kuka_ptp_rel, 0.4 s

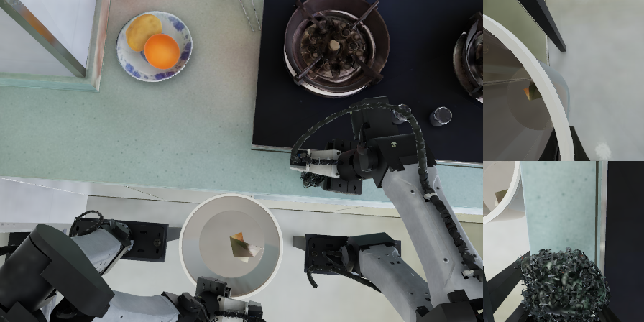R joints 11 69 41 -58 -16 -75, 174 -177 67, 1 29 -96, 100 -5 0, 53. L joints -124 93 31 -12 -19 -27, -103 14 -37, 13 -38 -92, -99 5 -16, 12. Camera 49 -9 816, 18 1 -98, 7 -100 0

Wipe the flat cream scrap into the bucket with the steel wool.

R: PTP_REL {A1 -3.36, A2 2.11, A3 -3.62, A4 4.69, A5 0.05, A6 -3.57}
R: GRIP(48.7)
L: GRIP(0.0)
